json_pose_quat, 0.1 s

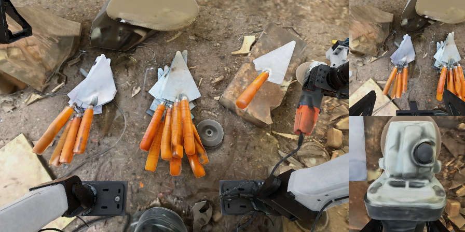R 302 -434 125, 13 -6 -99, -32 -95 2, 58. L 272 271 423, 44 -2 -90, 0 -100 2, 95. Camera 59 -4 667, 29 0 -96, -1 -100 0
{"right": {"position": [0.302, -0.434, 0.125], "rotation": [0.021, 0.985, -0.159, 0.069], "gripper": 0.058}, "left": {"position": [0.272, 0.271, 0.423], "rotation": [0.011, 0.974, 0.003, 0.228], "gripper": 0.095}}

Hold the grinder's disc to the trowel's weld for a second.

{"right": {"position": [0.315, -0.453, 0.135], "rotation": [0.053, 0.980, -0.166, 0.100], "gripper": 0.017}}
